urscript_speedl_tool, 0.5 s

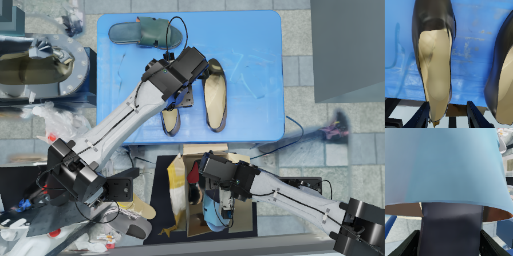R 74 838 -125, -20 95 -23, -98 -20 3, 72. L -61 748 122, -2 100 0, 99 2 13, 48. Camera 858, -1 100 5, 100 1 0

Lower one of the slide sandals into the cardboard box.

speedl(in_tool([0.021, 0.058, 0.228, 0.09, 0.00, -0.17]), a=5) # right
rq_move(170) # right
speedl(in_tool([0.001, -0.001, 0.000, 0.00, 0.00, 0.00]), a=5) # left
rq_move(120) # left
